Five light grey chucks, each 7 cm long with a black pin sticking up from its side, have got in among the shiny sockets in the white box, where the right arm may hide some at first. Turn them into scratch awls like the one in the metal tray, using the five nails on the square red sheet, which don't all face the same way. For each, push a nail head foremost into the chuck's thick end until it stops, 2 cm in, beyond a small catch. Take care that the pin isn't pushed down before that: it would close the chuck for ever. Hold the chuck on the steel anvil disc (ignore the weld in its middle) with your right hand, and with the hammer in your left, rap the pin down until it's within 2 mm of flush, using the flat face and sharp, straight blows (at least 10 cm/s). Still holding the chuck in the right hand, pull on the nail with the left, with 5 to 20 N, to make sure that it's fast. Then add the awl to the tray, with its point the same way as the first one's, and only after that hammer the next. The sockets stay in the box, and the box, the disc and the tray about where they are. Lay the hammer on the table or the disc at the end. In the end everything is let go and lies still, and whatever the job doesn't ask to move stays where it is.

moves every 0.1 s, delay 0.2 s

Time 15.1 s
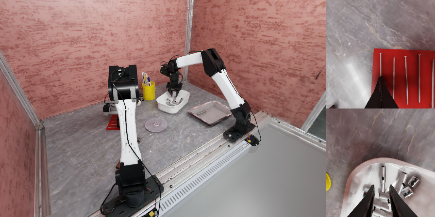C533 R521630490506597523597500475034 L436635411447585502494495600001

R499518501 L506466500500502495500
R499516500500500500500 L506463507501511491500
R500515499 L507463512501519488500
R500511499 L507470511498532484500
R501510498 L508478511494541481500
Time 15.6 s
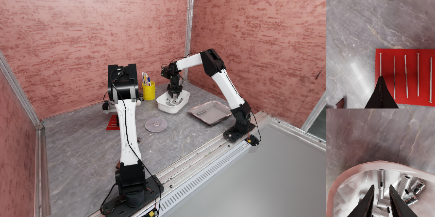C533 R521635490505597523597501475034 L437630411452588501501499600001

R500506499499500499466 L509484508491547480500
R501505498499500499466 L510486507490550479500
R501505498499500499486 L511485507490552479500
R500505499499500499486 L511483507490553478500
R504498495497500497486 L511486505489553478500
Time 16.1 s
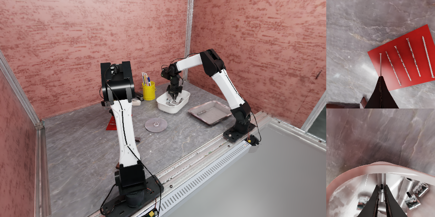C533 R522636490505597524597501475015 L435628413475597505549508587001

R507492491496500496490 L512492501486553477500
R507474489496500496490 L512497501486553478500
R508458487496500496490 L512498502488553478500
R500443490499498499490 L510496508496554480500
R494435493501497502490 L509494513503553481500
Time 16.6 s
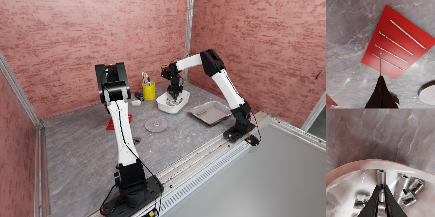C533 R523634488509598520597496475015 L433627418498600497591503542001

R486442484502487504490 L509493513511553482500
R479449475503477506490 L510492514516553482500
R475462458501465505490 L511492511519553482500
R472472450500457504490 L513491510521553481500
R471478448500452504490 L514487509522553480500
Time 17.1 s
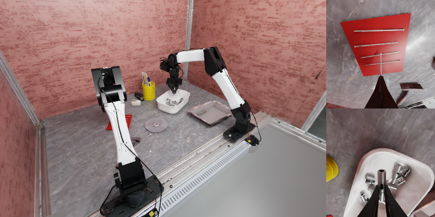C533 R519620483504598521599498490015 L434628422516599497597483482001

R471481449500450504490 L514484510523552480500
R471481450500449505490 L515483508522552479500
R471479451501449506490 L516486507521552478500
R471478451502449507490 L516489505520551478500
R471478450502449508490 L516490503519550478500
